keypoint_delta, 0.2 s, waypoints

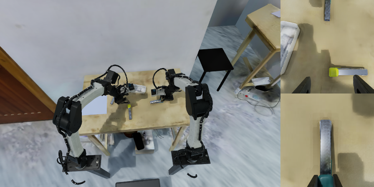R 133 917 554, -36 93 0, -10 -4 99, 20. L -97 840 517, 59 80 11, 17 1 -99, 58. Camera 959, -2 84 55, 100 2 0

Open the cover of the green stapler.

R494506494493495505496498466 L502507503502497502505499493
